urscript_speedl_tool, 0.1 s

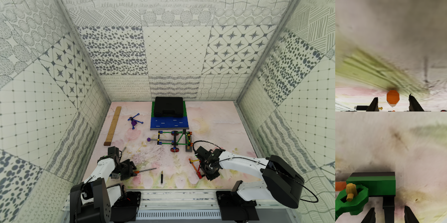R 229 861 225, 2 100 -3, 44 -3 -90, 33. L -207 859 237, 48 87 10, -22 1 98, 35. Camera 877, -1 77 64, 100 1 0

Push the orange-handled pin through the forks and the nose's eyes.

speedl(in_tool([0.000, 0.000, 0.000, 0.00, 0.00, 0.00]), a=5) # right
rq_move(255) # right
speedl(in_tool([0.000, 0.000, 0.000, 0.00, 0.00, 0.00]), a=5) # left
rq_move(255) # left
